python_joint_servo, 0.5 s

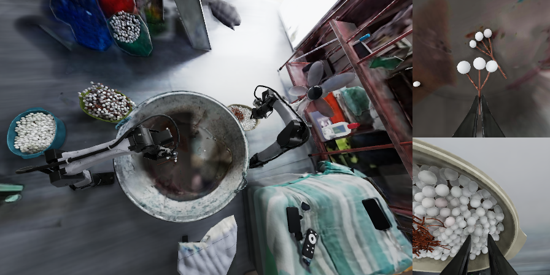R joints -8 106 81 -65 0 -5, 333 -543 80, 0 0 -100, -6 -100 0, 24. L joints -71 115 110 -84 5 39, 110 125 152, -7 -4 -100, -94 34 5, 3. Camera 0 0 850, 24 -21 -95, -10 -98 19
right.servo_j([-0.145, 1.850, 1.405, -1.140, 0.003, -0.086])
right.gripper.move(0.024)
left.servo_j([-1.246, 2.012, 1.924, -1.474, 0.091, 0.675])
left.gripper.move(0.003)

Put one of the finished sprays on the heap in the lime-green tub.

right.gripper.move(0.023)
left.servo_j([-1.244, 2.033, 1.965, -1.495, 0.089, 0.677])
left.gripper.move(0.000)
